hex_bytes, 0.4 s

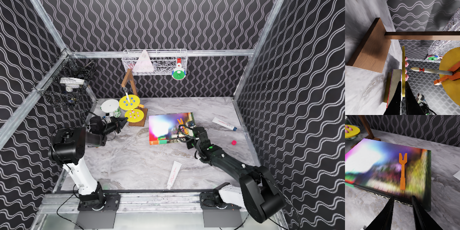R 91 753 448, -29 60 75, 93 0 36, 36. L -303 751 570, 68 18 71, 12 -98 13, 5. Camera 867, -1 78 63, 100 1 0

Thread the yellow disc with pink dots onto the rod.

8107FD8097FB7F3802983800800800800800800FFF
